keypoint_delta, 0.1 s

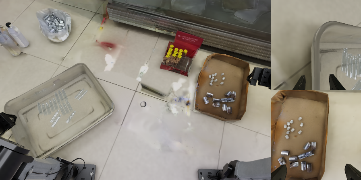R 515 612 347, 7 89 45, 97 5 -26, 90. L -528 724 215, -7 81 58, 77 -33 55, 37. Camera 800, 1 90 45, 100 -1 0

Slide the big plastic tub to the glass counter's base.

R500500500495500501504501499 L500502500497502496504498501
